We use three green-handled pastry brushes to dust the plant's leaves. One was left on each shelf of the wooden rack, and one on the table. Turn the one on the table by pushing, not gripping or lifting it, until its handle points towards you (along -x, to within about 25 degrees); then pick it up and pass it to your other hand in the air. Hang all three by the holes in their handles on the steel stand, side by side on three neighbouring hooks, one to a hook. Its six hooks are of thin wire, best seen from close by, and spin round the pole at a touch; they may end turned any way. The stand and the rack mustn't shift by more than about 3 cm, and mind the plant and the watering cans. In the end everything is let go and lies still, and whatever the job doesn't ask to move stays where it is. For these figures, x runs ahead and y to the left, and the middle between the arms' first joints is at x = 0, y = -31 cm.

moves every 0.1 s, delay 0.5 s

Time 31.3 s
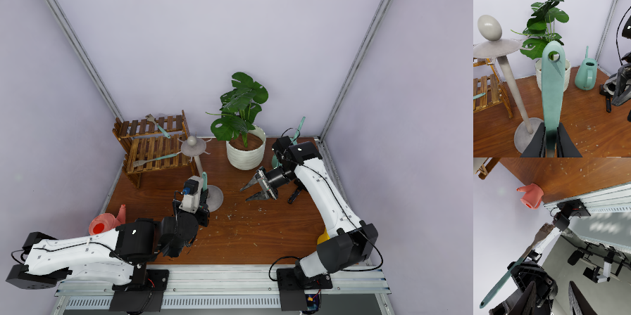C551 R504643326415548477549553431034 L476633327527528592596500472012

L471509505496490510490
L477512506498494510490
L482512507499496510490
L485512507499497510490
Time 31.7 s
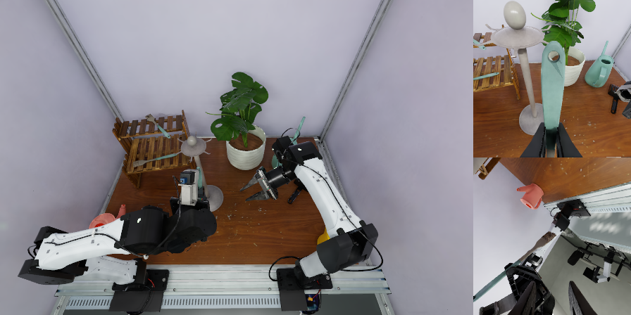C551 R504643327415548477549553431034 L472632327513540591599494489012

L487510508500498509490
L488507506500499508490
L489506504500500508490
L490504501500500508490
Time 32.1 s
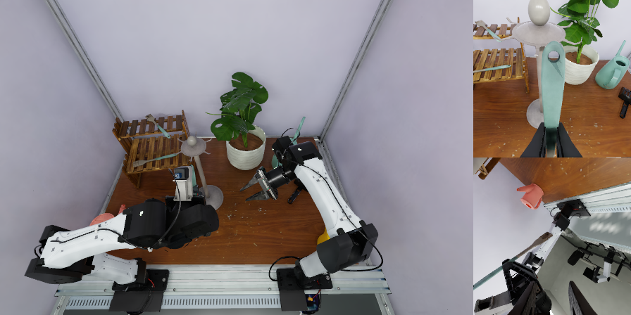C551 R504643327415548477549553431034 L468633329504544590600495498012

L489504501501500508490
L489504500501500508490
L489504500501499508490
L490502501501499507490
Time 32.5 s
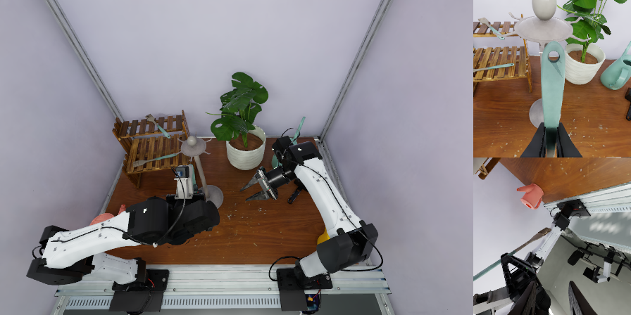C551 R504643327415548477549553431034 L467634331503545589600495499012

L491501501501499506490
L493501501501499505490
L495500501501499504490
L497499501
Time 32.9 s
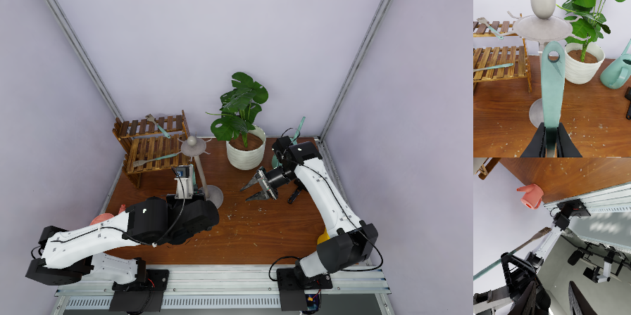C551 R504643327415548477549553431034 L467635331503545589600497498012

L498499501
hold
hold
hold
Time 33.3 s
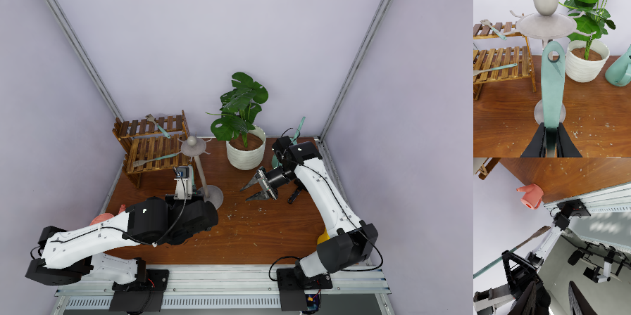C551 R504643327415548477549553431034 L465636331501545589600501499012

hold
L500501503
L499502506
L499503509
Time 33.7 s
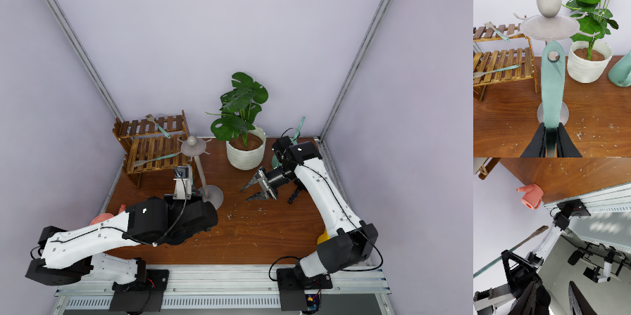C551 R504643327415548477549553431034 L464636331500544590600503499012

L500502508
L502501507500502497490
L505503506499502496490
L506505506499503496490
L508506505498503496490
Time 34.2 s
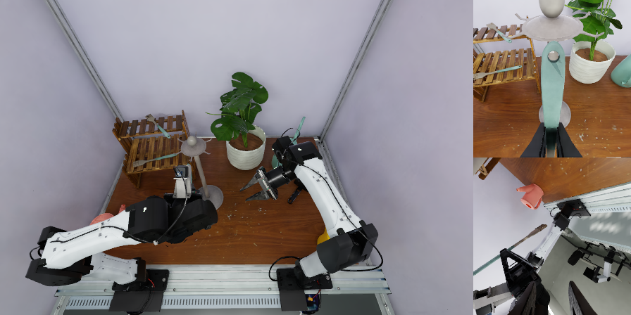C551 R504643327415548477549553431034 L463636333497544590600505501012

L509506504498503496490
L509503502498503496490
L508503500498503496490
L508502499498503496490
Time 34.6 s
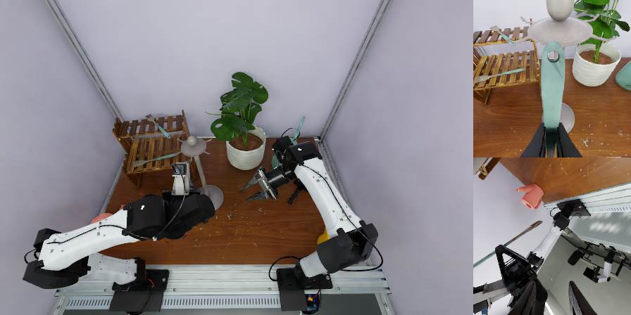C551 R504643327415548477549553431034 L461637336496543590600505502012

L507502499498502496490
L507502499498502496490
L506502499498502496490
L506502499498502496490
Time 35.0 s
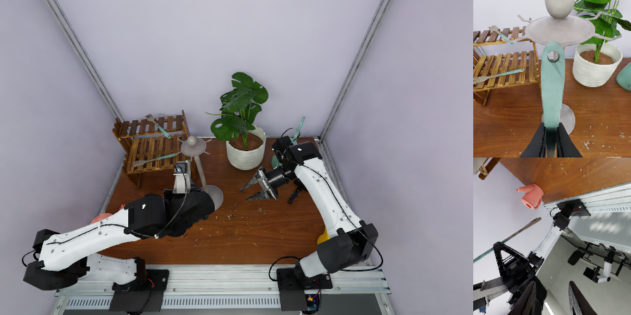C551 R504643327415548477549553431034 L462638337496543590600505501012

L504501499499501497490
L502501499
hold
hold
